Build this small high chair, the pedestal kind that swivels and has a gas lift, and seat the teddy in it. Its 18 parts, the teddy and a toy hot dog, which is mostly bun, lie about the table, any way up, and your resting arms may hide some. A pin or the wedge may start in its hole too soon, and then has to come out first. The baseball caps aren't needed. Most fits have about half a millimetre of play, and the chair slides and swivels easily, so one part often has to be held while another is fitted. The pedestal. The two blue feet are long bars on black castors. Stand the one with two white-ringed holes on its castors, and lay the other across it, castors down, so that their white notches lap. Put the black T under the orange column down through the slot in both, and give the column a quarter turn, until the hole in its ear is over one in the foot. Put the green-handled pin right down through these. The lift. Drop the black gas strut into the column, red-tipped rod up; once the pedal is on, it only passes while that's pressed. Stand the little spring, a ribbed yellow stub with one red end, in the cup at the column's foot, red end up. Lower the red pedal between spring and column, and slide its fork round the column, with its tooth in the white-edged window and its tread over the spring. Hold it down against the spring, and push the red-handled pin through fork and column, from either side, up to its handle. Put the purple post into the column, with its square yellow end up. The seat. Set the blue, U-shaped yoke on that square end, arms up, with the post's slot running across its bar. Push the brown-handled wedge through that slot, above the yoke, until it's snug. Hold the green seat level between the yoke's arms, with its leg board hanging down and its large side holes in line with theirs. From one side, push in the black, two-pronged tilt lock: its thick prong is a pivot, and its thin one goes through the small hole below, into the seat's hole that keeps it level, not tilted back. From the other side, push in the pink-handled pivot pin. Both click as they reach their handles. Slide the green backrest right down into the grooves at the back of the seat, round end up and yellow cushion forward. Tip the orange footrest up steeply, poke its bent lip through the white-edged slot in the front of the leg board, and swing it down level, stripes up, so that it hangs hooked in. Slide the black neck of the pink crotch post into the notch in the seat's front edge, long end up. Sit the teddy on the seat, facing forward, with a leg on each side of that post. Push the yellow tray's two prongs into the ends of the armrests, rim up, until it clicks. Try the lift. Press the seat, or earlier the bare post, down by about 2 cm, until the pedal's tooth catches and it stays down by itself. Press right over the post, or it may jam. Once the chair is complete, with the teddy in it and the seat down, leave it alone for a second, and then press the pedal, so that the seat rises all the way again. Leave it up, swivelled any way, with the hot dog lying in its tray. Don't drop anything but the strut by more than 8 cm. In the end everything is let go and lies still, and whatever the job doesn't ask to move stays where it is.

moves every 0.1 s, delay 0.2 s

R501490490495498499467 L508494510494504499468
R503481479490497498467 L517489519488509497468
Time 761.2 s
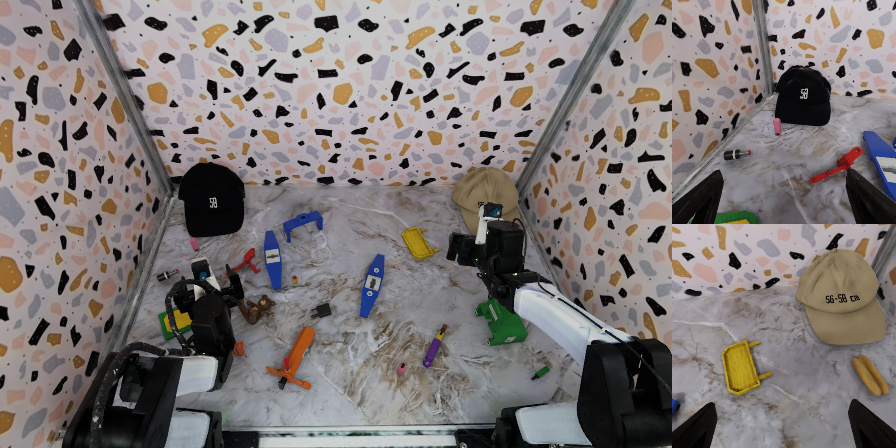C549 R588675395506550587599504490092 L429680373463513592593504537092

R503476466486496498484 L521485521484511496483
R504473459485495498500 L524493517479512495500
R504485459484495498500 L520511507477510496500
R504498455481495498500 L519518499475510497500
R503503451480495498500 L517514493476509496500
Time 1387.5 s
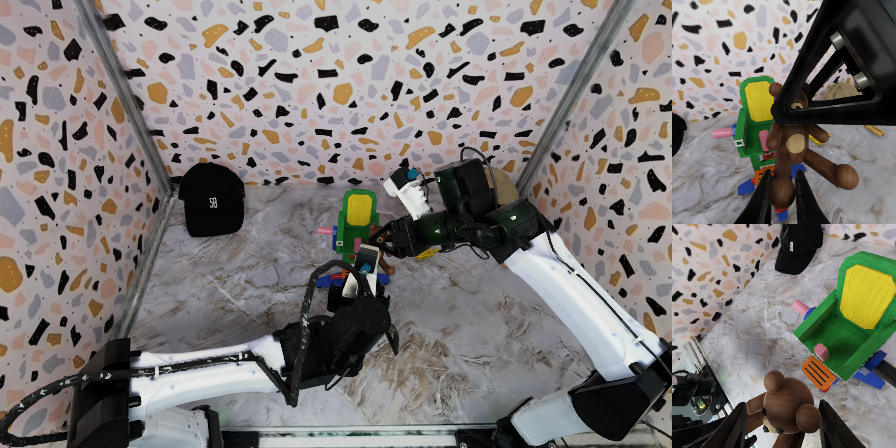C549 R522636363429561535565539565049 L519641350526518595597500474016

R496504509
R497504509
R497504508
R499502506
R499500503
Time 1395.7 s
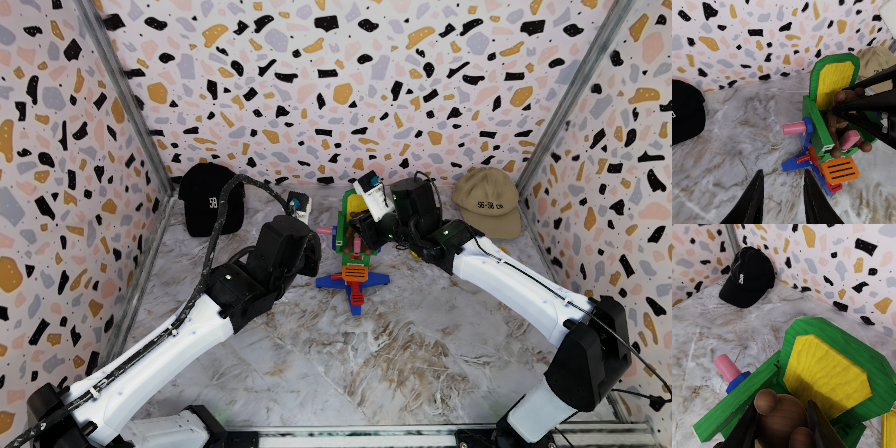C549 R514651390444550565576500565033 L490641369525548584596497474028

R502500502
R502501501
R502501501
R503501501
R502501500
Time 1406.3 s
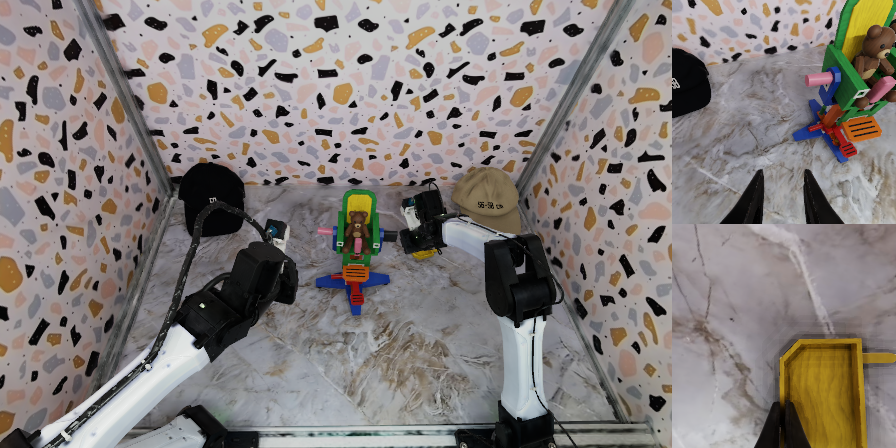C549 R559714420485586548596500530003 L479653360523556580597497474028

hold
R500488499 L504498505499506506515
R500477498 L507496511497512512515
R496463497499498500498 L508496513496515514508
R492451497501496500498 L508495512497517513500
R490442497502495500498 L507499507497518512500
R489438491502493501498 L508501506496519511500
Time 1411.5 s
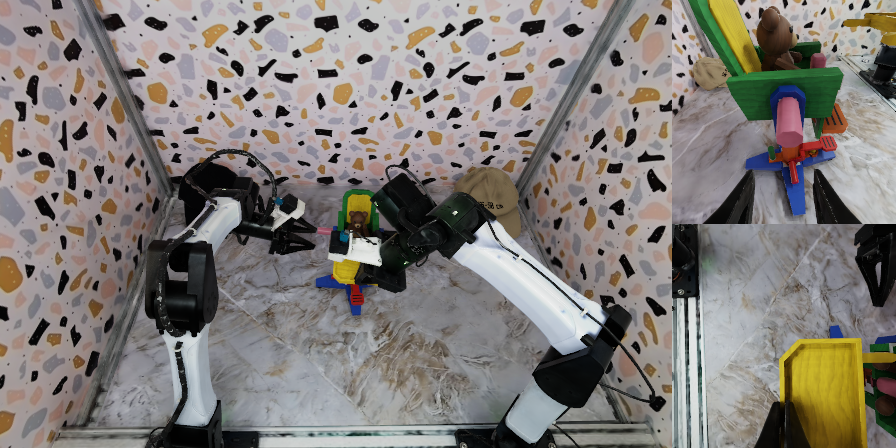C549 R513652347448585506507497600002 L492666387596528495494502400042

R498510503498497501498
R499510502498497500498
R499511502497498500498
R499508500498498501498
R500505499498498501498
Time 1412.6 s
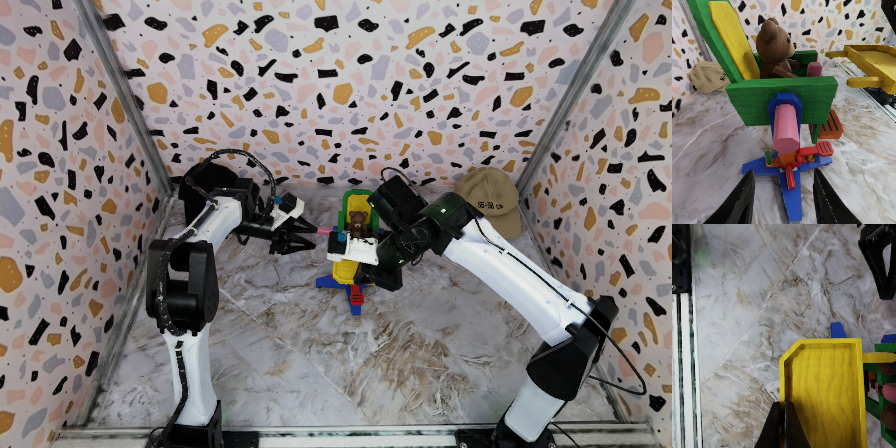C549 R513657349450586503506500600002 L492666386596526494493500400042

R500498499
R500497499
R501497499
R501497499
R501497499
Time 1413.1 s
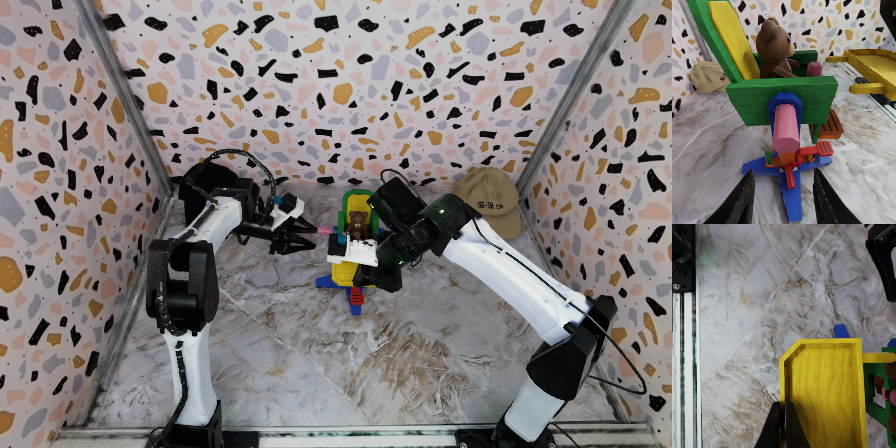C549 R512657349448586502505500600002 L492666386596526494493500400042

R501497499
R501497499 L509503500498499501500
R501497499 L517505500497498501500
R501498499 L516505500497498501500
L515501499
L512493502503497500500
L511492500504498499500
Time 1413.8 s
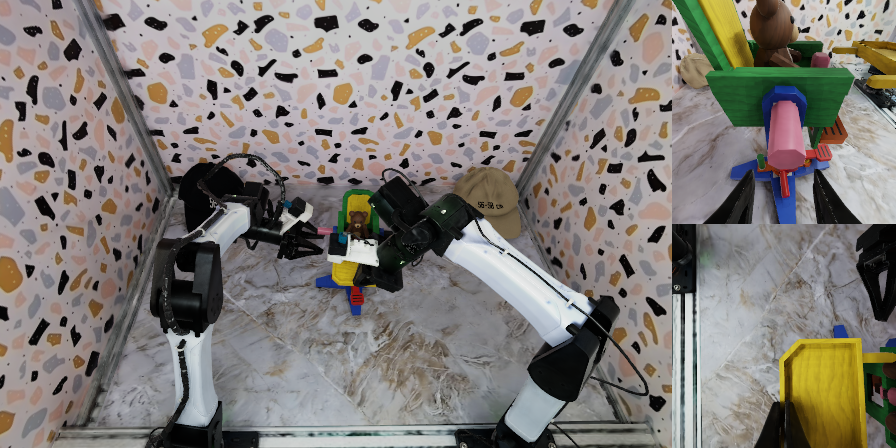C549 R513656349448585503505500600002 L498670386596526491493494400042

L510491500505498499500
L508490500505498500500
L506491499505499500500
L506490499505499500500
L507491497506500500500
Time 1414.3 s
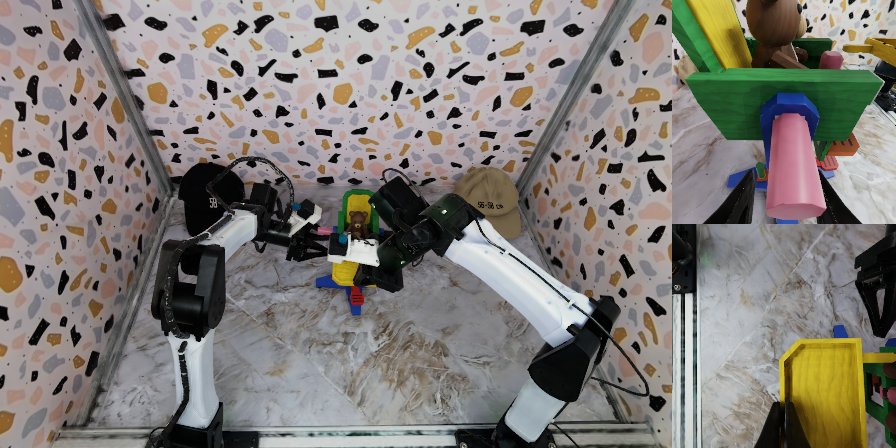C549 R513656349448585503505500600002 L502672386596526493494495400042

L507492496506500500500
L504491497505499500500
L501490498504499500500
L499489499504498500500
L498489498504499500500
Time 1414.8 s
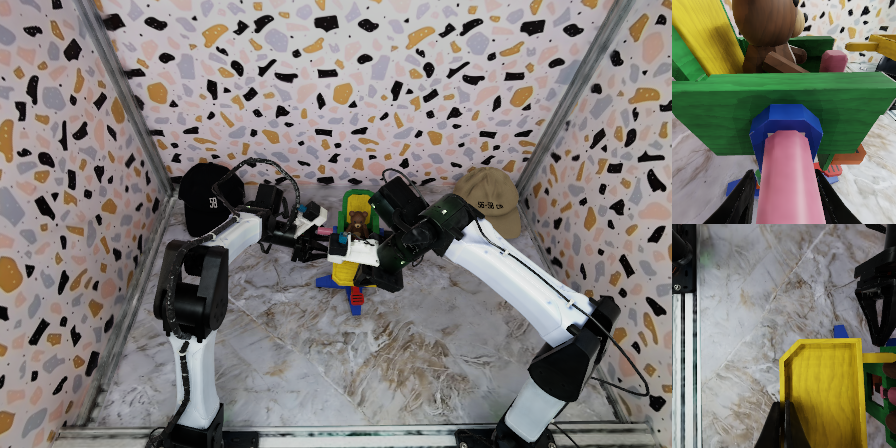C549 R513656349448585503505500600002 L505672385596526492493497400042

L498489498504499500500
L498489497504499500500
L499490498503499499500
L499494499
hold
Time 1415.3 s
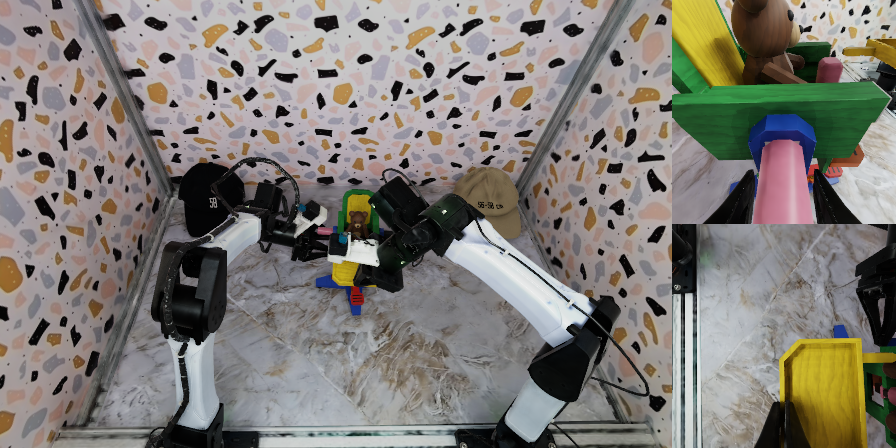C549 R513656349448585503505500600002 L504670385596526493493500400042

L499502501
L500502500
hold
hold
hold
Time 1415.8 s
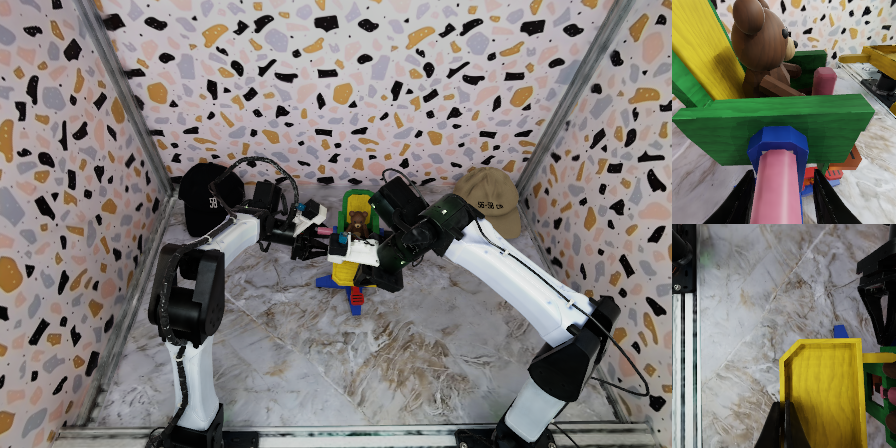C549 R513656349448585503505500600002 L505669385596526494494500400042

hold
L500501500500500500473
L500501500500500500473
L500501500500500500486
L500501500500500500488
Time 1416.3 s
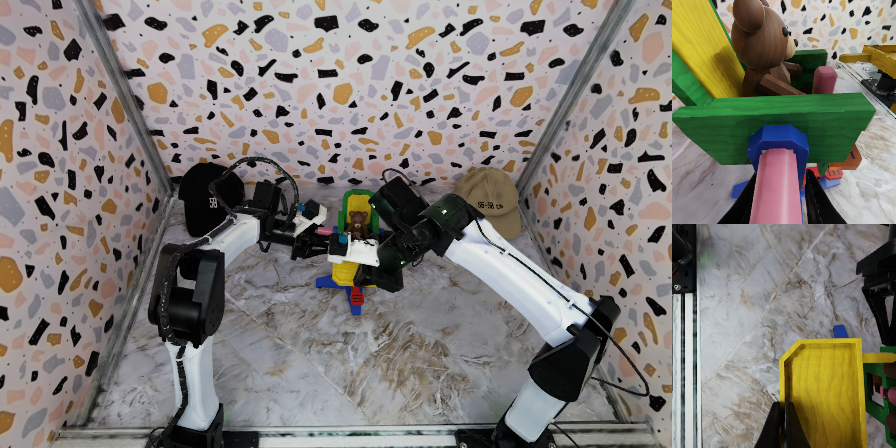C549 R513656349448585503505500600002 L505669385596526494494500400028

L500501500500500500488
L500501500500500500488
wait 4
R500500503500501499498
R499499506499501498498
R499499508
R499498510
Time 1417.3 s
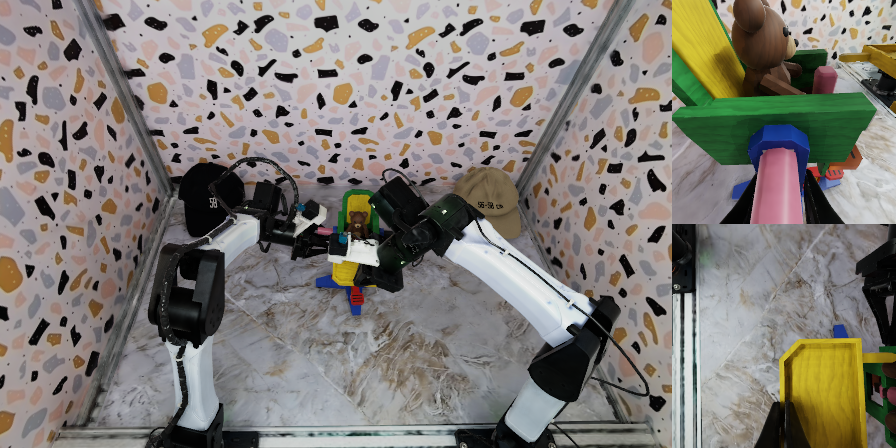C549 R513656349449586503505500600003 L505669385597525494494501400028

R500501508
R501501505
R500501503
R499500503
R499500504
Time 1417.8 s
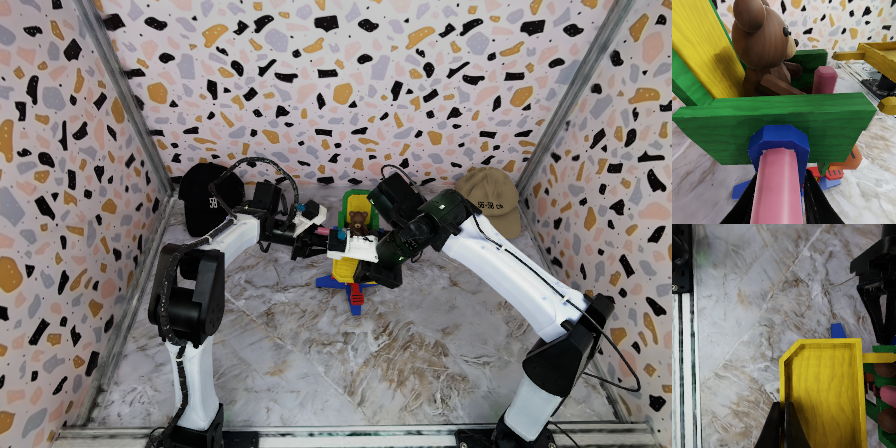C549 R513656351449586503506500600002 L505669385597525494494501400028

R499500504
R499500503
hold
hold
hold
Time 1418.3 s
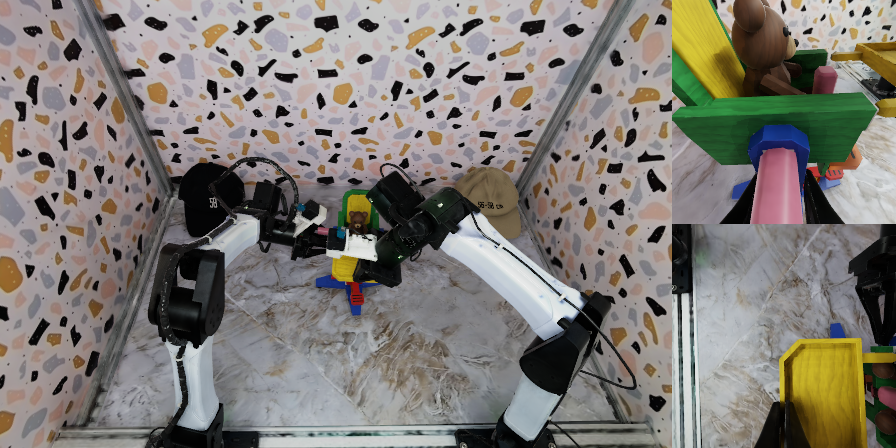C549 R512656351450586502506501600002 L505669385597525494494501400028

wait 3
R500501502
R500501503
R500501502
hold
hold
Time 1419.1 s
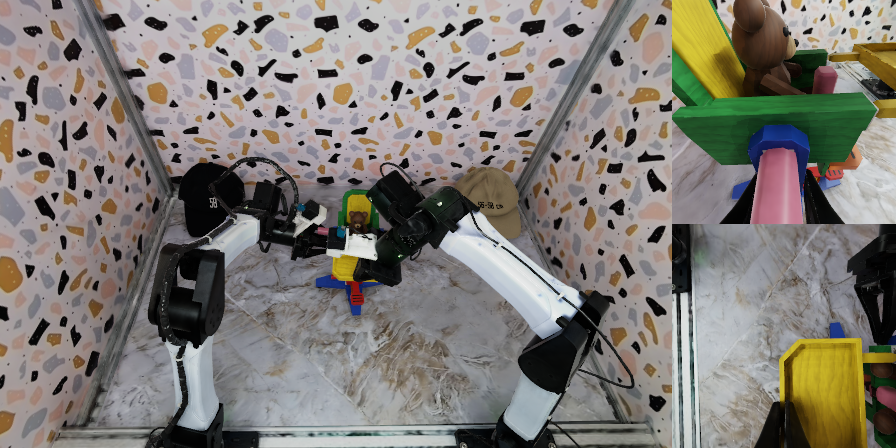C549 R513656352450587502506501600002 L505669385597525494494501400028

hold
R499499501
R500498503
R500499503
hold
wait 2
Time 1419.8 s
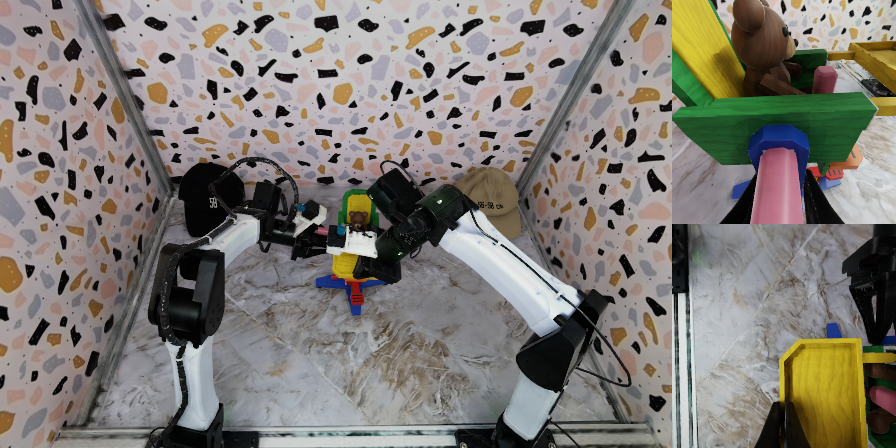C549 R513656353450586503506500600002 L505669385597525494494501400028

R500500501
R500500502498499500498
R500499502
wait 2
R500500497
R500500497
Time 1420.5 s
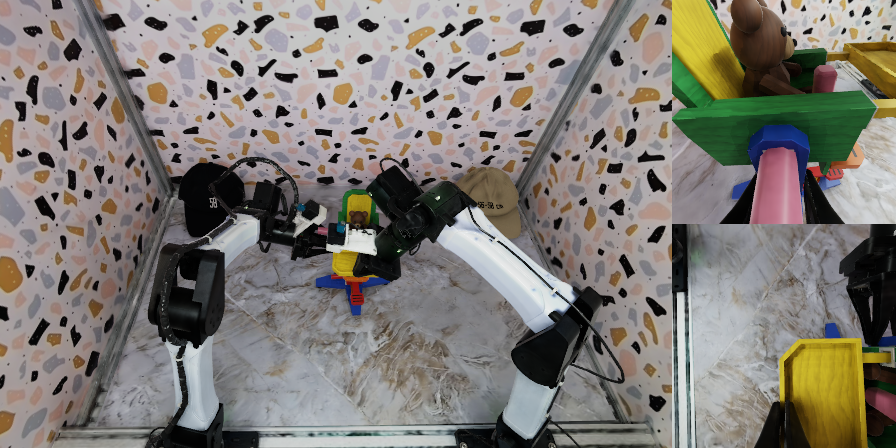C549 R513656354450587502505500600002 L505669385597525494494501400028

R500500497
R500500498
hold
hold
hold
hold
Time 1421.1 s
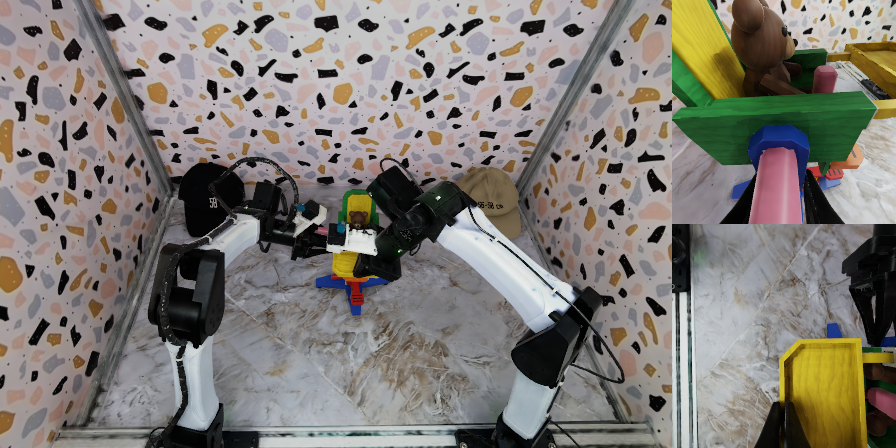C549 R513656354450586501505502600002 L505669385597525494494501400028

hold
R500499504 L500499499
R501499508501501500498 L501499498500501500490
R502499511 L501498498
R502501514 L501498497
R502502515502501498498 L501498497500501499490
R503502516503501498498 L502498497
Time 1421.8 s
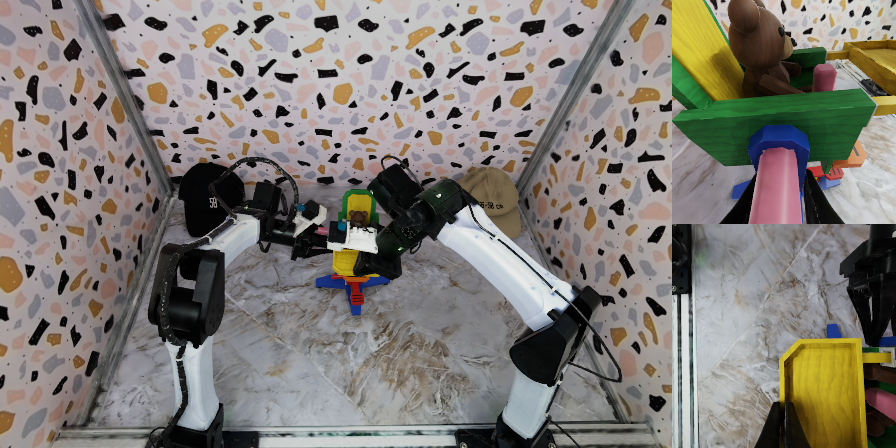C549 R513655355449586500505502600002 L505669385597525494494501400028

R503501516503501498498 L502497496500502498490
R504501517504502498498 L503496495500502498490
R504501519504502498498 L503496494500503498490
R505502520505503498498 L504495493500503497490
R503502517505502498498 L503496494500503498490
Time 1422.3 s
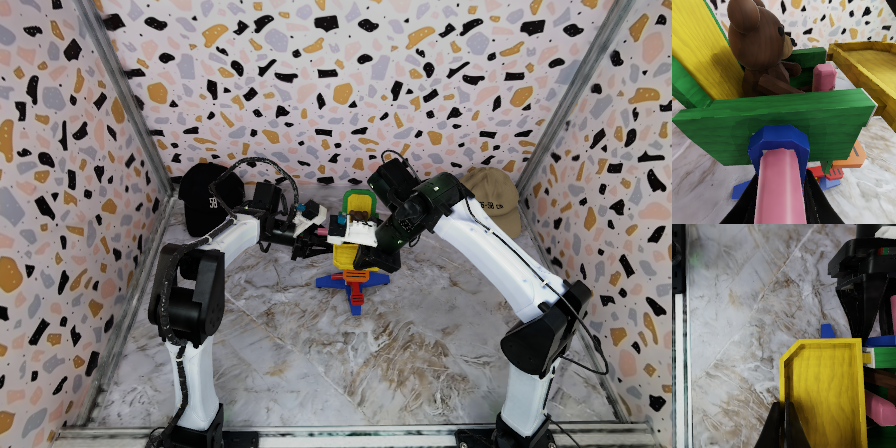C549 R513655358449586500505503600002 L505669385597525494494501400028

R502502513504502498498 L501496496
R501501509503501499498 L500497497500501499490
R500501506 L499498499
R500500504 L499498500499500500490
R499501502501500499498 L498499501
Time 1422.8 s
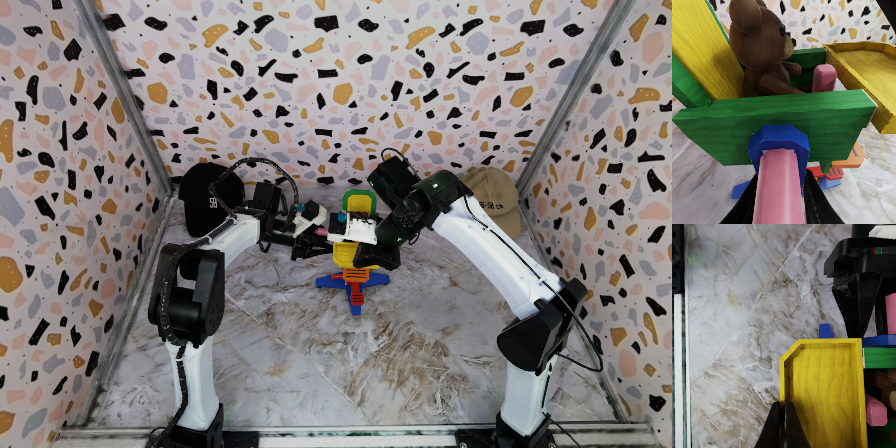C549 R513656359449586500505503600002 L505669385597525494493501400028

R499500499 L498500502499499501490
L498500502
hold
hold
hold
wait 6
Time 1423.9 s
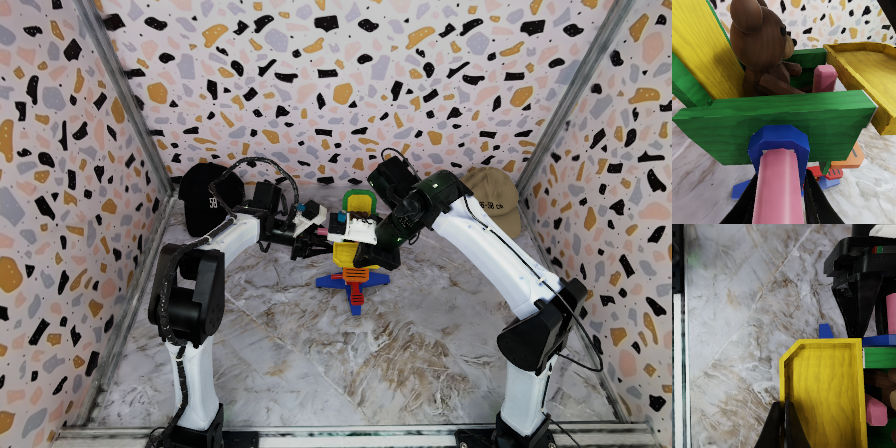C549 R513656359449586500505503600003 L504669385596526494494500400028

hold
hold
hold
R500500501500500500521
R500500501500500501521
R500500500500500501515
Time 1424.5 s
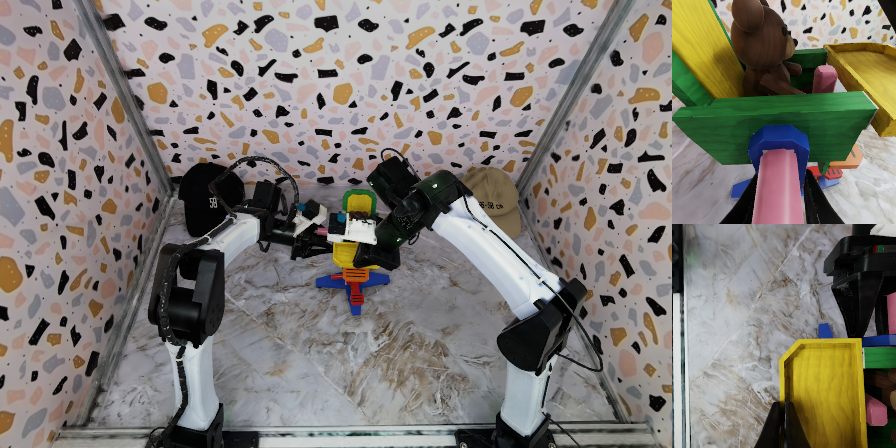C549 R513656360450587501505502600007 L504669385596526494494500400028

R499499499
R498499498
R498499499
R498499499 L500500500500500499521
L500500500500500499521
R499500498 L500500500500500499515
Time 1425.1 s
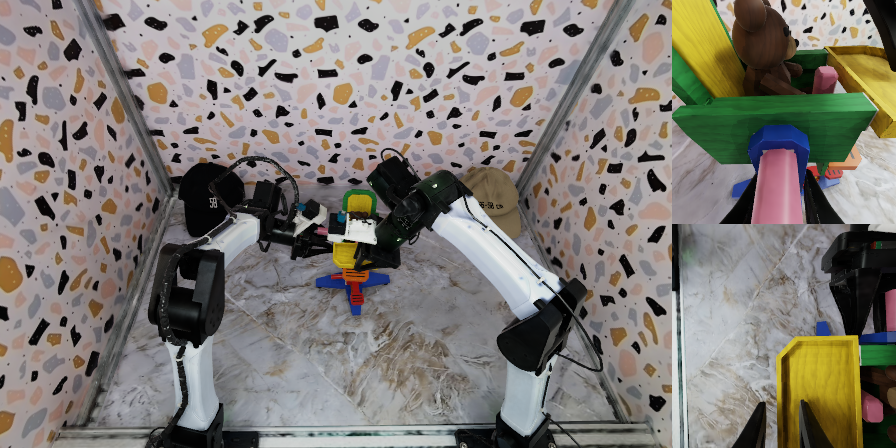C549 R513656360451587502506501600022 L504669385596526494494500400032

R499500498 L501498499
R499500498 L502498499
R499498498 L502498499
R503492498 L488496499502501500500
R508487499500499502500 L475495499
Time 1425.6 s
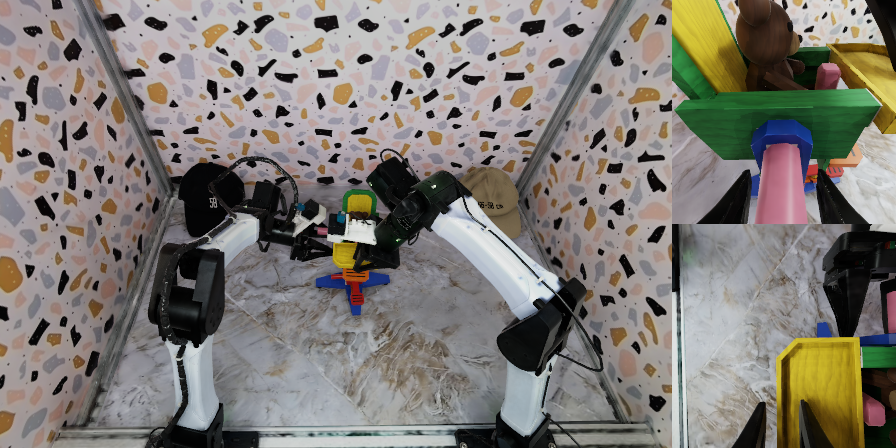C549 R513656360450587501505502600022 L504670385596526495494500400047

R518477503502500504500 L463489499501501502500
R528469508504502506500 L458483497500500502500
R534465510506503508500 L461481491497501503500
R536471514507506507500 L474476482494499506500
R535479518506507505500 L485473478492497509500
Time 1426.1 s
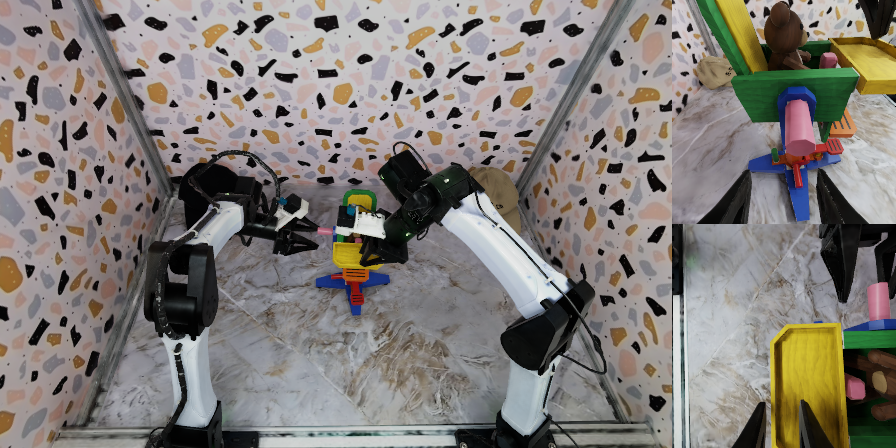C549 R521649363445583506510499599022 L489665388595530499498502400047

R534489523504509503500 L491469476491494512500
R523498519502506502500 L495467480495495510500
R522504521502507501500 L498463482498492509500
R524506523502509501500 L501465484498490509500
R529505528503511501500 L502465484497488509500
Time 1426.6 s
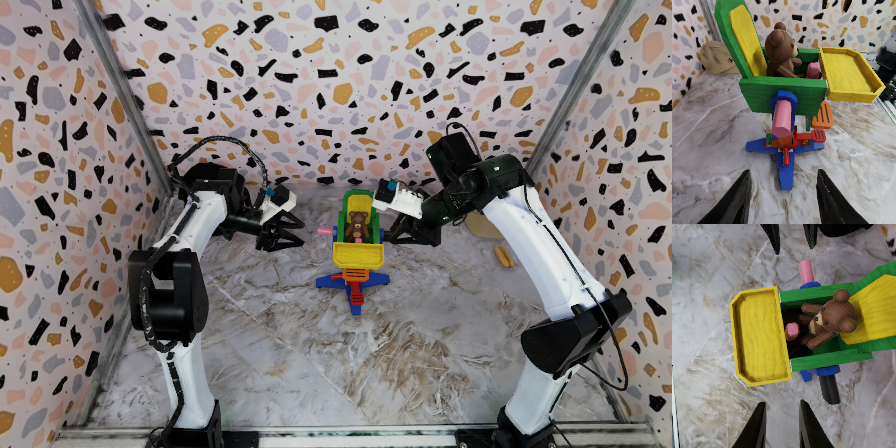C549 R532645370443581516522496598022 L485658384592539502504495400047

R524500524503509501500 L503472488499491507500
R524502523503509500526 L502473490500489505500
R525506524502510500526 L502474490500488504500
R531511529501513500513 L502468488501486503500
R525509523501511499500 L502470491503489502500
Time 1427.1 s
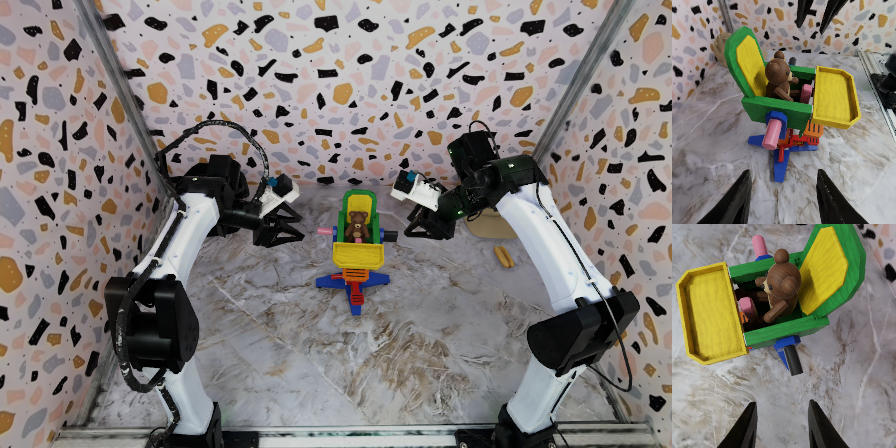C549 R542647379444580524533495594048 L486649379587547512517493402047

R525510523501511499500 L501478495503493501500
R527513525501512498500 L501490499502496501500
R534518528500514498500 L501497500
R529514524500512497500 L502496499
R530516524500512497500 L502495498
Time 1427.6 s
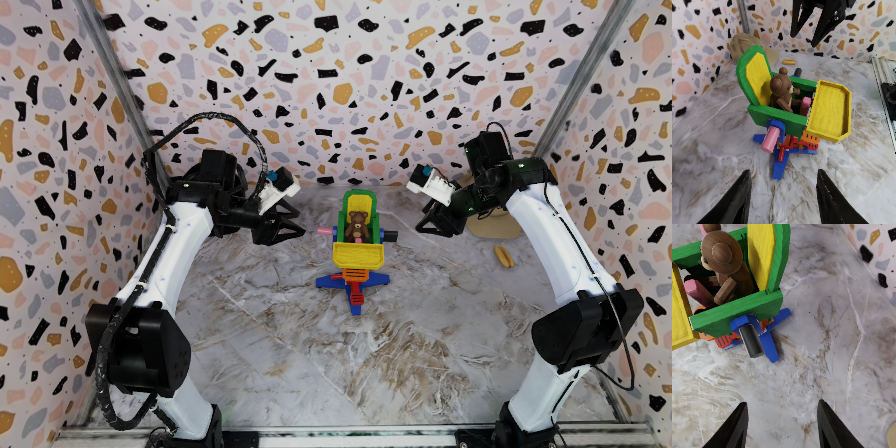C549 R554651388448579532548496587048 L486643378585548521527495404047

R531520525500512497500 L502495498
R536527528498514497500 L501495498
R530522523498512497500 L500495497
R530523523498512496500 L500496498
R532527523498512496500 L500498498
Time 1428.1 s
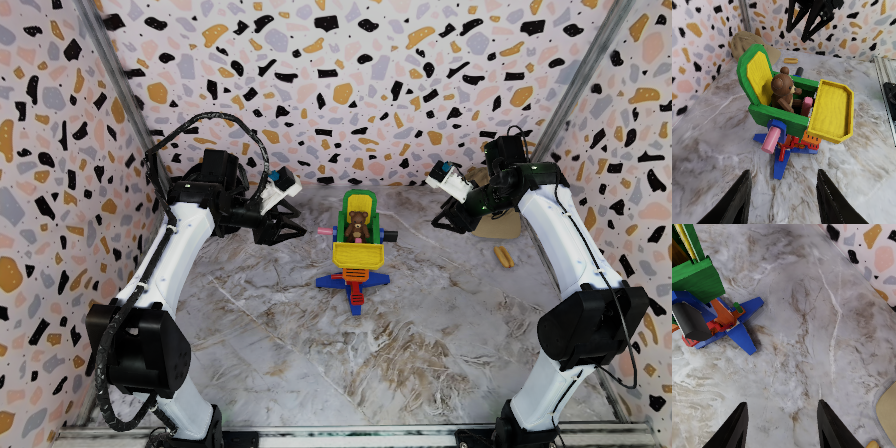C549 R565655395453579540560496580048 L486642377585549522527496404047

R539532525497514496500
R532528521497512497500
R533528521497512497500
R534529520497512497500
R540532521496514497500
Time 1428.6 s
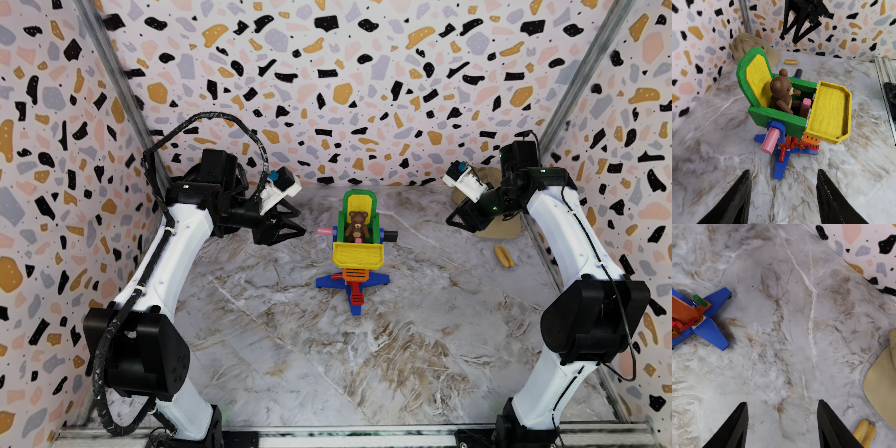C549 R575661400459580544570497572048 L486641377585549522527496404047

R533529517496512497500
R534530515496512497500
R535531514497513497500
R541535516496515497500
R534530514496512497500
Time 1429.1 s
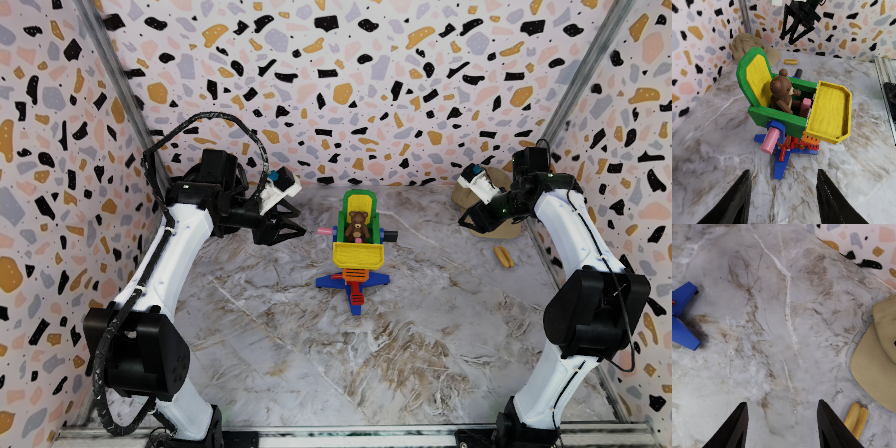C549 R586668404465581547578498562048 L486641377585549522527496404047

R535531513496512496500
R535532511496512496500
R541536510496514497500
R534531509496512497500
R535533508496512497500
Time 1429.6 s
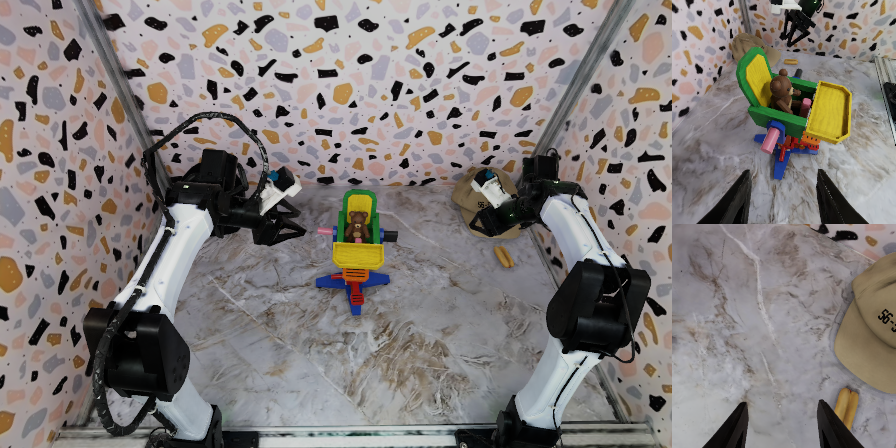C549 R598676407472583549586499550048 L486641377585549522527496404047

R536533507497512497500
R541538506496514497500
R533533505496511497500
R535534505496512497500
R534534503496512497500
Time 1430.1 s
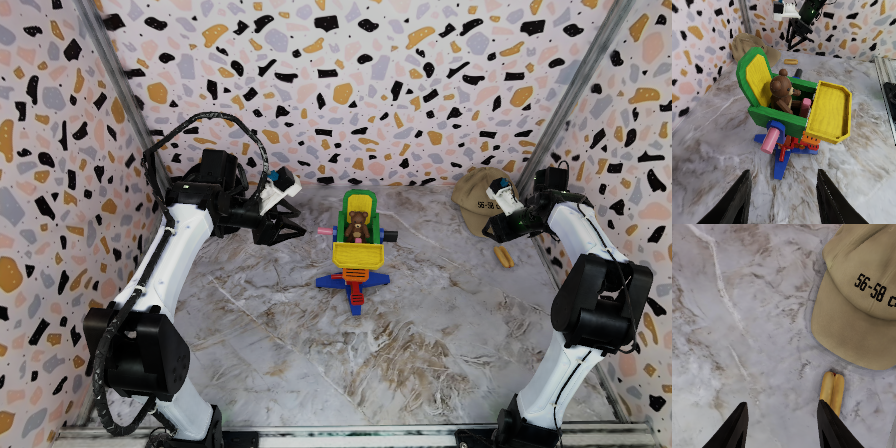C549 R610685408480584550593500537048 L486641377585549522527496404047

R535536502496513497500
R533535501496512498500
R528532501496510498500
R523528501496507498500
R519527501496506497500
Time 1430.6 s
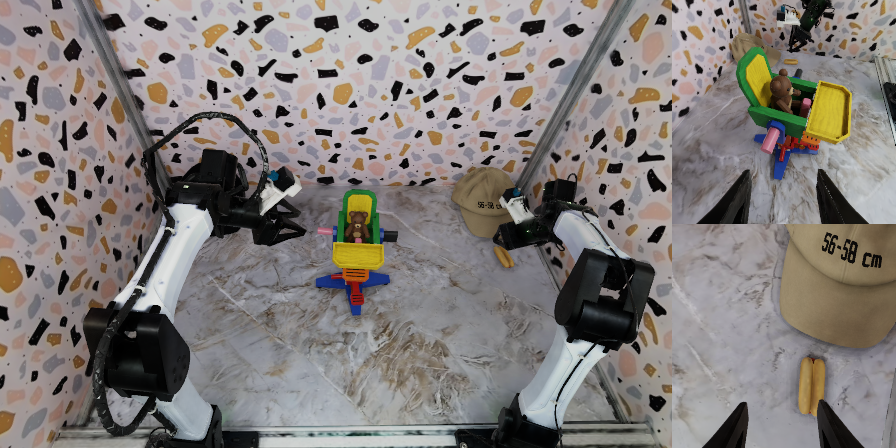C549 R620693408486585550597501526048 L486641377585549522527496404047

R517526500496505497500
R515525499496505498500
R515524499496505498500
R515524498496505498500
R514524498496505498500
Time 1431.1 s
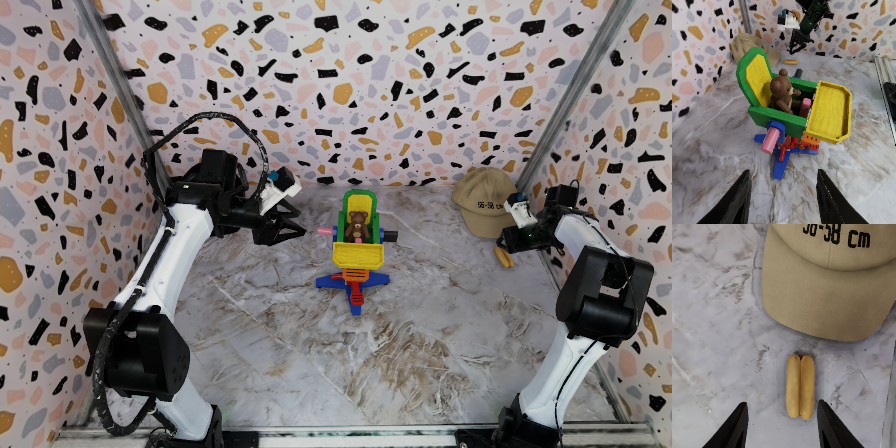C549 R623697408488586550597501522048 L486641377585549522527496404047

R514524498496504498500
R512521499496504498500
R511519499496503498500
R509517498496503498500
R508516498497502498500
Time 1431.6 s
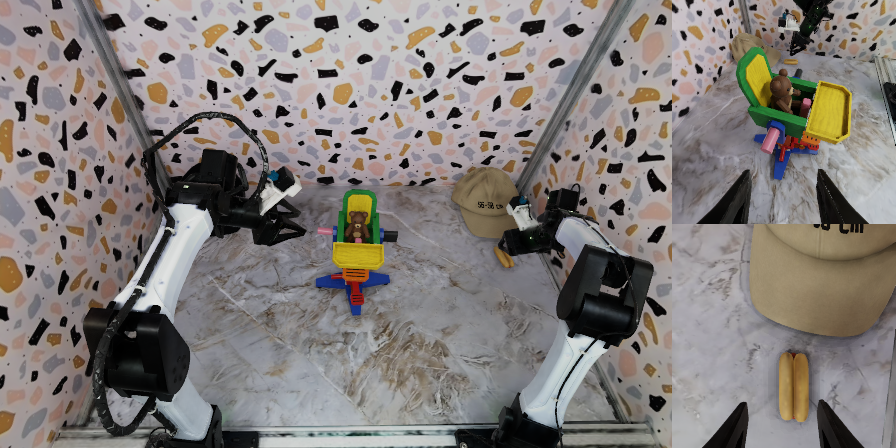C549 R625699408489586550598501520048 L486641377585549522527496404047

R509516498497502498500
R508515498497502498500
R507513498497502498500
R504509499498501498500
R502504499
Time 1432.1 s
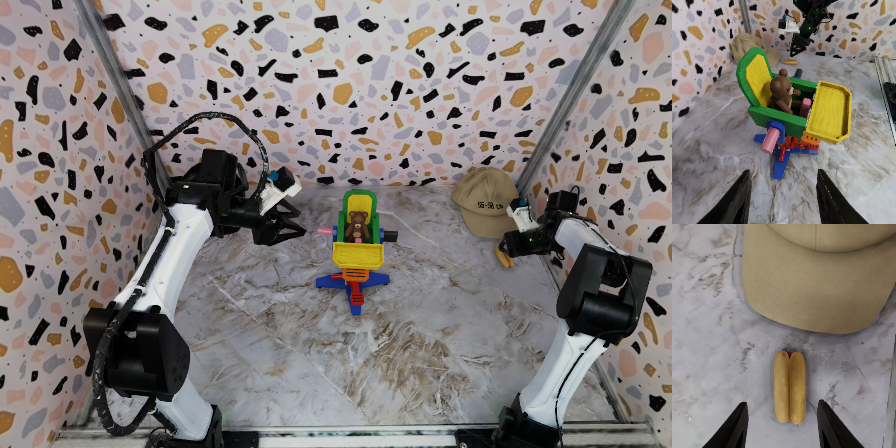C549 R627703407490587548598501518048 L486641377585549522527496404047

hold
hold
hold
hold
R498507505502499500500
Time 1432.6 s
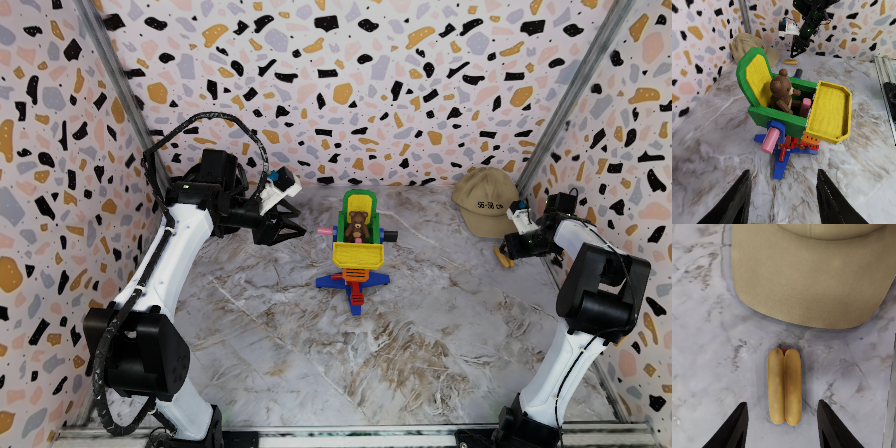C549 R627704407492588548598500518048 L486641377585549522527497404047

R497514510504499500500
R497514510504499500500
R497514511504499500500
R498510512504499500500
R498508512505499500500
R497508510504499500500
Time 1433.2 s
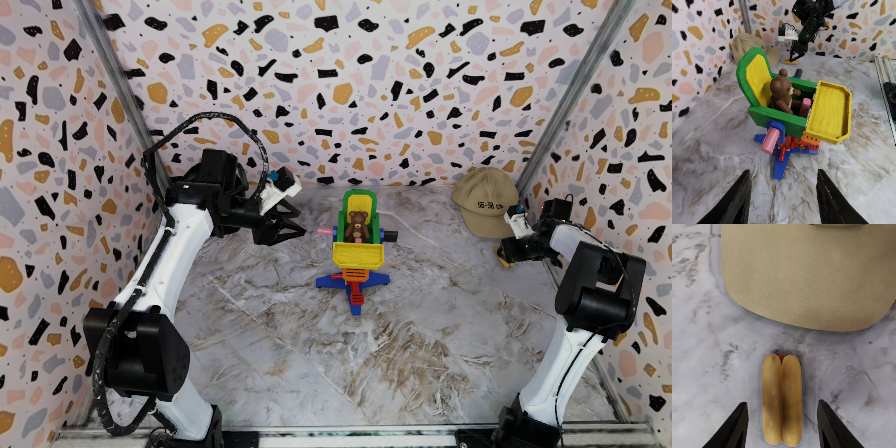C549 R628709409493586550598498518048 L486641377585549522527497404047

R496506508503499501500
R495505508
R494506508
R494507508
R493507507
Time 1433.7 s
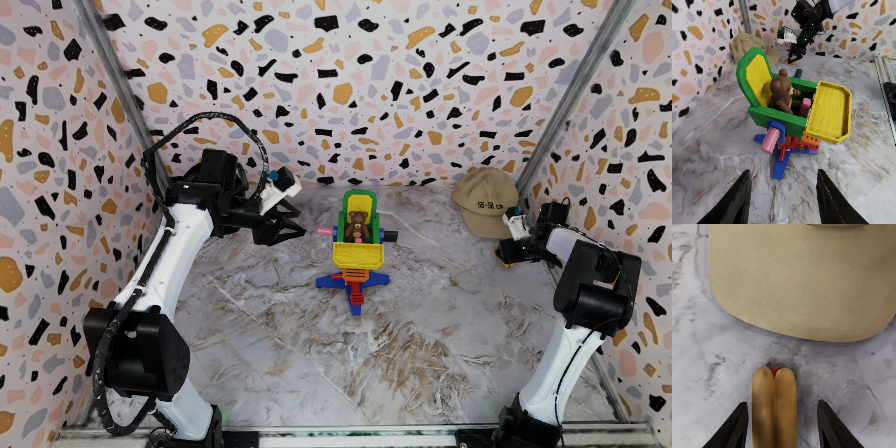C549 R629713411493585552598497518048 L486641377585549522527497404047

R493504506
R493500506
R493498505
R493498504
R494498504
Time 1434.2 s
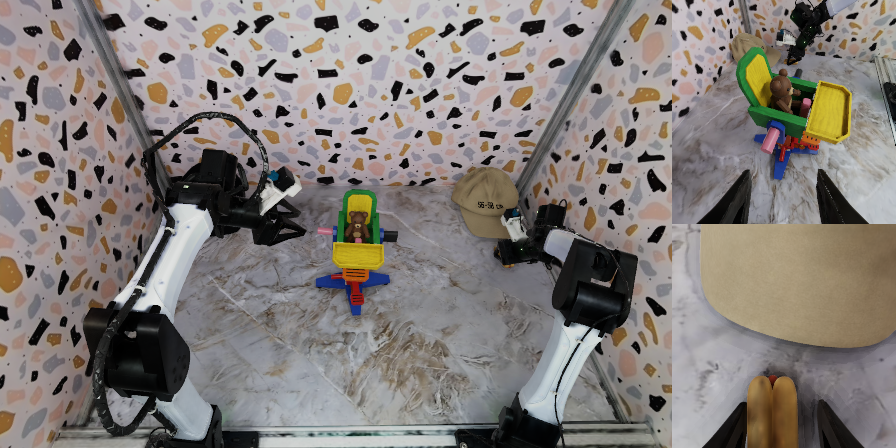C549 R629715412493585552598497518048 L486641377585549522527497404047

R494499504
R494498504
R496499503
R498498502
R500498502
R500498502
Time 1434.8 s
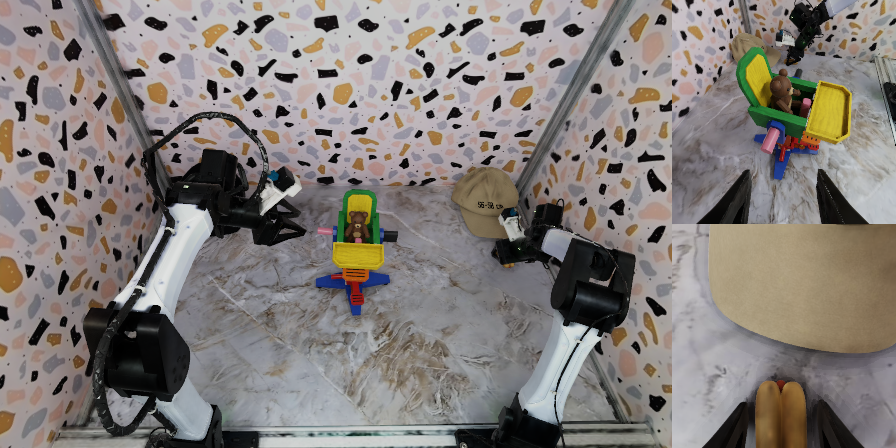C549 R627715413492585552598498518048 L486641377585549522527497404047

R501498501
R501498501
R501498501
R501498501
R501498501
R501498501
R501498501
R501498501
R501498501500500500472
R501499501500500500472
R501500500499500500486
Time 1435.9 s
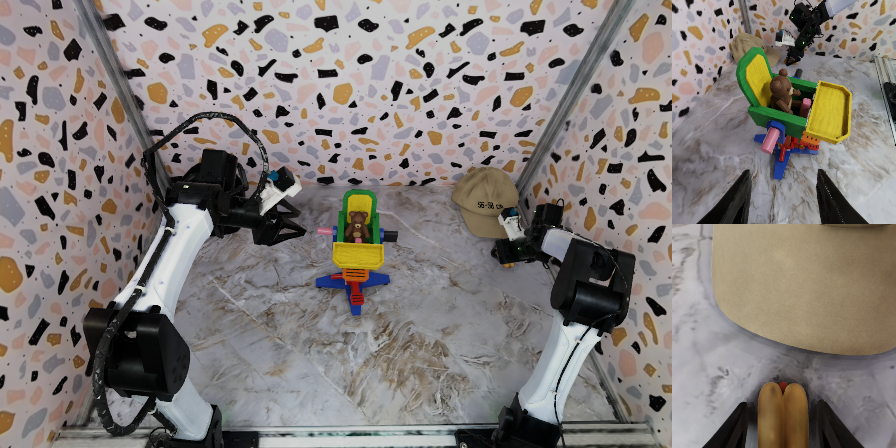C549 R627714413492585553598498519035 L486641377585549522527497404047

R500502498499500500490
R500502498499500500490
R500503497498500500490
R500503497
R499503498
R500502499
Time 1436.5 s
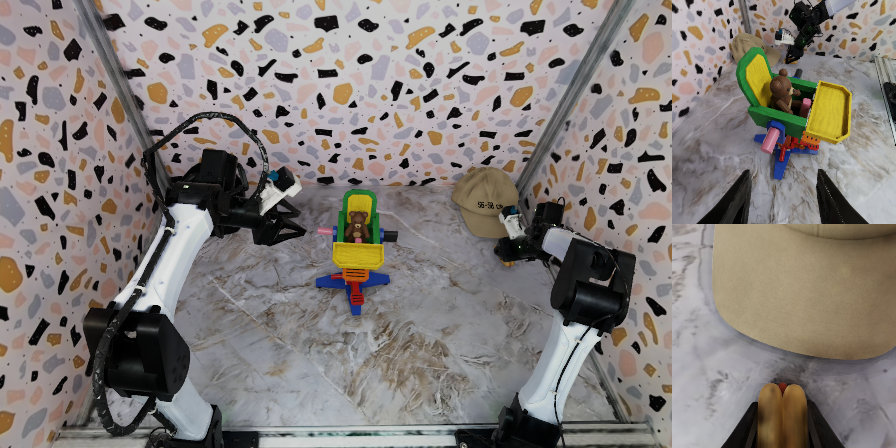C549 R627714413492585553598498519031 L486641377585549522527497404047

hold
hold
hold
R500487499
R500474497499500500490
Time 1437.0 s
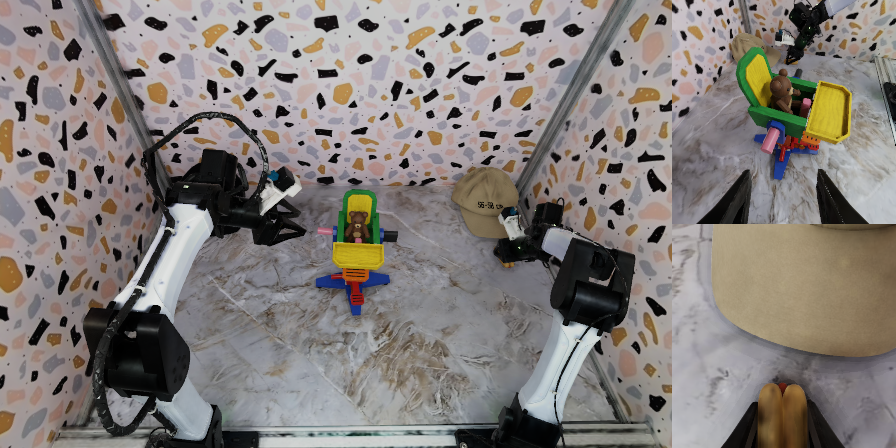C549 R627714413491585552598499519031 L486641377585549522527497404047

R496453498500499500490
R492433500501497500490
R482420500503494500490
R471413499505491500490
R458420494504488501490
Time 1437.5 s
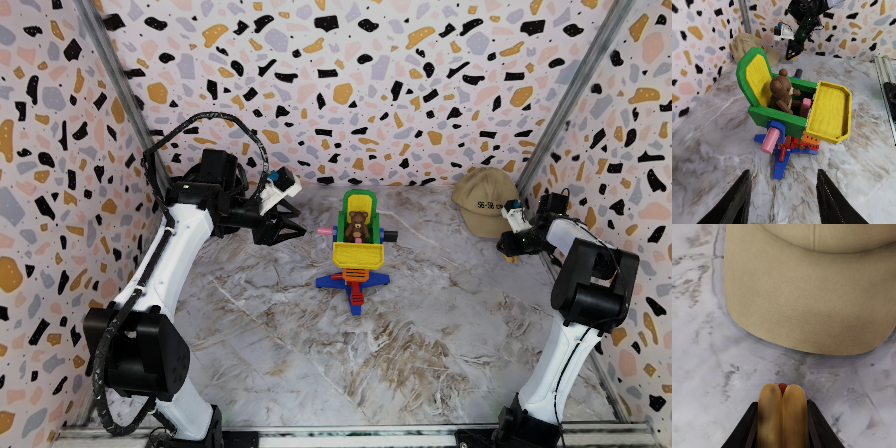C549 R627702414491586550598499519031 L486641377585549522527497404047

R450429490503486502490
R444438487502484503490
R441442485503483503490
R439444483504482503490
R437444482505481503490
